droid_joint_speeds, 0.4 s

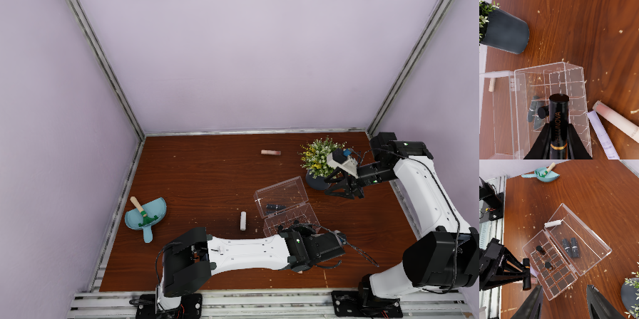R joints -2 87 86 -85 -53 -76, 277 -190 243, 10 79 -60, 97 -22 -13, 44. L joints -79 110 84 -35 -32 15, 177 -128 114, 61 -30 -74, -79 -18 -58, 17. Camera -115 67 868, 63 1 -78, -1 -100 -2

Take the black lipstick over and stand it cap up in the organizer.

[0.19, 0.04, 0.00, 0.15, -0.17, -0.11, 0.52, 0.22, -0.42, -0.59, 0.77, -0.03, 0.28, 1.00]
